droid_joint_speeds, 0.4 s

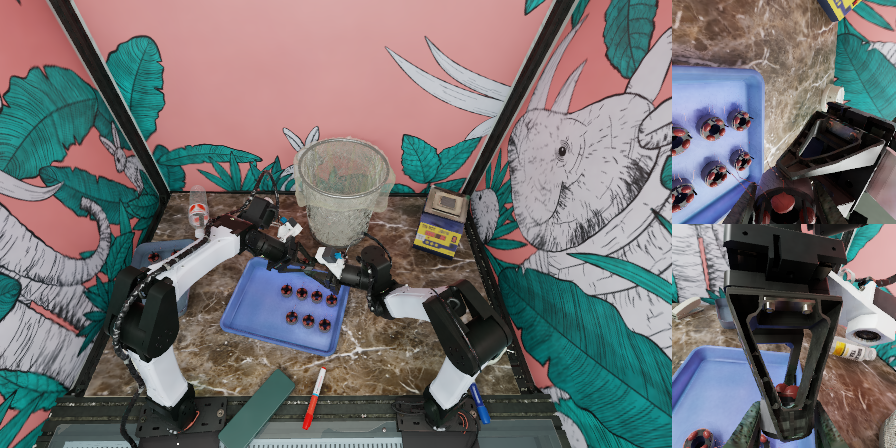R joints 32 98 40 47 -40 -16, 323 10 169, 33 93 -15, 94 -31 15, 35. L joints -29 104 83 -45 47 -29, 322 22 174, -5 -78 -62, -9 -62 78, 35. Camera -125 -23 900, 63 -4 -77, -1 -100 4

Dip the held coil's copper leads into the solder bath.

[0.00, -0.01, 0.00, -0.01, 0.01, 0.00, 0.76, 0.00, -0.01, 0.00, 0.00, 0.00, 0.00, 0.40]
